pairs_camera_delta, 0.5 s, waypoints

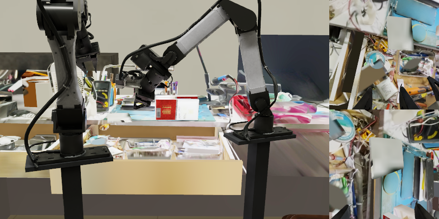R -105 -40 1215, -49 48 73, 1 -83 55, 68. L -263 -139 1160, 11 71 69, 97 -22 7, 29. Camera 354, 0 -97 -23

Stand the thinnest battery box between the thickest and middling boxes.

R: position x=-54 y=+4 z=+53 rotation rx=+31.6 ry=+4.7 rz=-5.5 grip=+1 | L: position x=-35 y=-19 z=-28 rotation rx=+4.4 ry=+11.1 rz=+20.6 grip=-1
